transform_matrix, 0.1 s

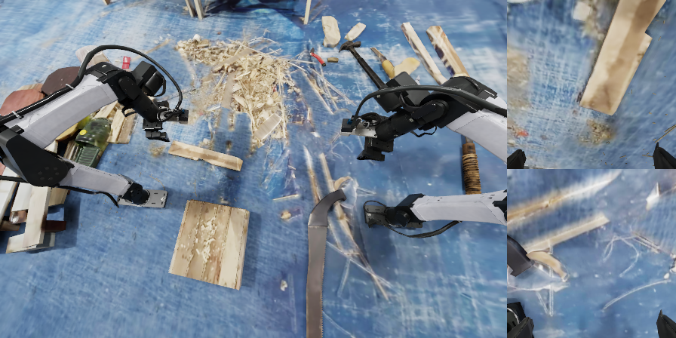R 202 -309 199, 10 14 -98, 98 -15 8, 92. L 248 378 158, 5 -2 -100, -99 -14 -5, 92. Camera -90 4 730, 33 6 -94, 8 -100 -3
right matrix: 0.138 0.985 0.103 0.202 0.978 -0.152 0.140 -0.309 0.153 0.082 -0.985 0.199; gripper: 0.092
left matrix: 0.138 -0.989 0.050 0.248 -0.990 -0.140 -0.023 0.378 0.030 -0.046 -0.998 0.158; gripper: 0.092

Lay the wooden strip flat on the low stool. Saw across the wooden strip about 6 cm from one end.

right matrix: -0.122 0.990 0.075 0.172 0.987 0.113 0.113 -0.285 0.103 0.087 -0.991 0.182
left matrix: -0.131 -0.991 -0.001 0.229 -0.991 0.131 0.019 0.357 -0.019 0.003 -1.000 0.130
